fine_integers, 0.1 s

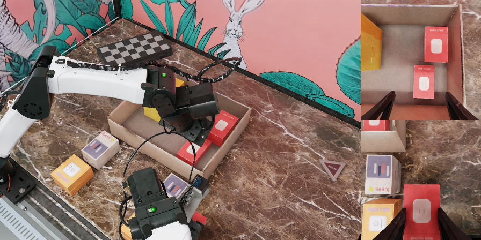R 149 -200 90, 47 0 -88, 1 -100 1, 52. L 371 -59 107, 48 3 -88, 5 -100 -1, 83. Camera -98 -377 813, 52 39 -76, 60 -80 0
14950,-19984,8979,30385,259,7609,5159,37066,-5915,10652,-30281,-668,-7699,8280

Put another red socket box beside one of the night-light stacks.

14949,-20398,8937,30291,52,7817,4427,36961,-5887,10950,-30241,-498,-7761,8306
